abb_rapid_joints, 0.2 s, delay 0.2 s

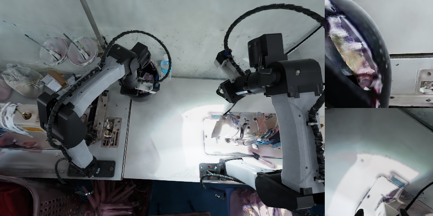R joints 8 76 97 -88 -10 -23, 252 -221 289, 35 23 -91, 55 -84 0, 34. L joints -31 108 98 -79 -6 63, 316 116 140, 8 8 -99, -99 8 -7, 6. Camera -21 -18 782, 38 0 -93, 2 -100 1
T_ROB_R: MoveAbsJ [7.9,76.5,96.6,-87.7,-10.3,-23.0], vmax, fine, tool0;
T_ROB_R: g_MoveTo 34.1;
T_ROB_L: MoveAbsJ [-31.1,107.8,97.9,-78.6,-5.8,63.3], vmax, fine, tool0;
T_ROB_L: g_MoveTo 5.6;

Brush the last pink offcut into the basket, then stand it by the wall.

T_ROB_R: g_MoveTo 33.5;
T_ROB_L: MoveAbsJ [-30.5,108.9,100.4,-74.8,-3.2,64.3], vmax, fine, tool0;
T_ROB_L: g_MoveTo 0.0;
